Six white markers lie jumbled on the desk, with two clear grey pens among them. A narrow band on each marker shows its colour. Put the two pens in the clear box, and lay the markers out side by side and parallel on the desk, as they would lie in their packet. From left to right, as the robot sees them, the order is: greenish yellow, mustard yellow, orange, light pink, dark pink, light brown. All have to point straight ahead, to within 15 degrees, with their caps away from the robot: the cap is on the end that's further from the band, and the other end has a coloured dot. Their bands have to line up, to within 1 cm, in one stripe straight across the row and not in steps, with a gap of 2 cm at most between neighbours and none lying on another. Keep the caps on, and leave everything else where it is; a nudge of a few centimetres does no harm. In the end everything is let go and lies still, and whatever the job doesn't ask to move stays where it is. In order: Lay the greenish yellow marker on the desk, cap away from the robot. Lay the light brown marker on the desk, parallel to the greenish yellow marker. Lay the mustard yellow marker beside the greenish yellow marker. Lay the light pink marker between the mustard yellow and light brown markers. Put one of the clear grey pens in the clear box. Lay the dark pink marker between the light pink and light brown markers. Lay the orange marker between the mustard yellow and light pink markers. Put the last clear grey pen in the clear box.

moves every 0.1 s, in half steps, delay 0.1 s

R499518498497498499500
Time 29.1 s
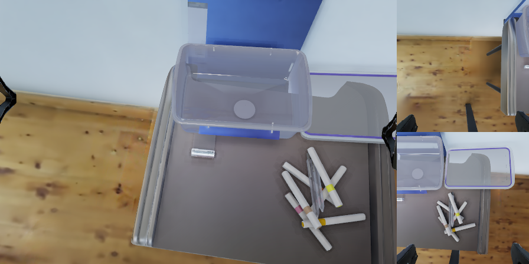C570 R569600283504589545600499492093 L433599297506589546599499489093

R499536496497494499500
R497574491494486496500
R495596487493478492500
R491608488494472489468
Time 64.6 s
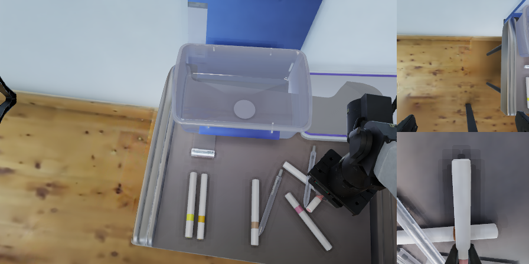C570 R560672279493600495569502428011 L433599297506589546599499489093

R499504492498500501490
R499504492498500501490
R500492494504500499490
R500480494510500498490
R493458492520496497490
R486436497530494495490
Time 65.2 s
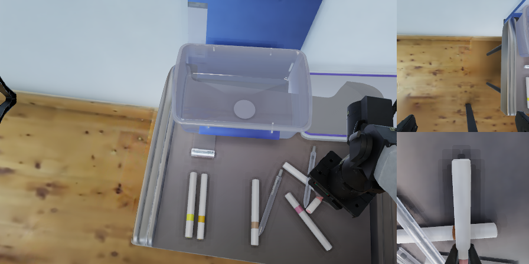C570 R559671277493600497569503428011 L433599297506589546599499489093

R448440498532476495490
R414458493526460495490
R378484480518444496490
R363494475518438496490
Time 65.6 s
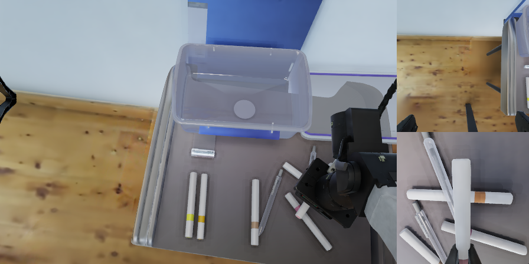C570 R549664275494599509580510441011 L433599297506589546599499489093

R356496480518436496490
R355496487520436497490
R378512498511448496490
R403532501504460492490
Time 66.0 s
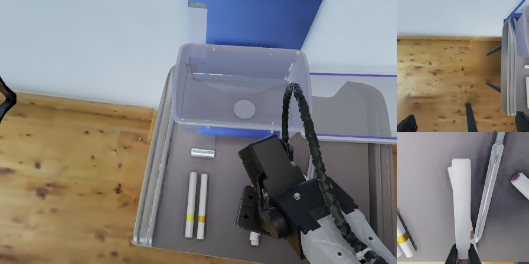C570 R525666267492599510597510478011 L433599297506589546599499489093

R443530512499480492490
R466514525502492495490
R482494532509500501490
R486486531510500503490
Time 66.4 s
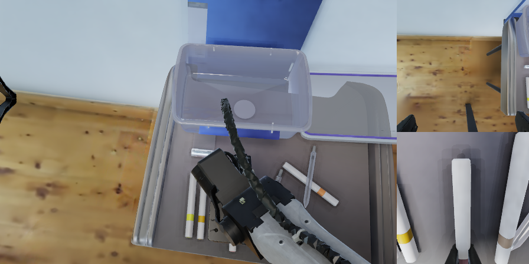C570 R517672265497600503600504491011 L433599297506589546599499489093

R488486526510500503490
R489486523510500503490
R489486523510500503490
R491486522508500504490
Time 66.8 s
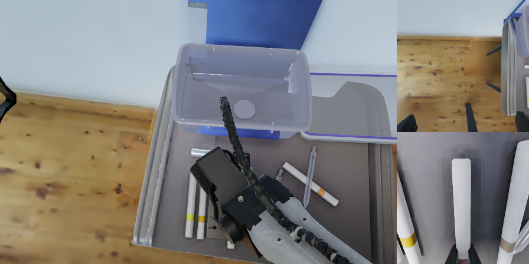C570 R516672266497600504599504491011 L433599297506589546599499489093

R492488518507500502490
R494490513
R498496507
hold
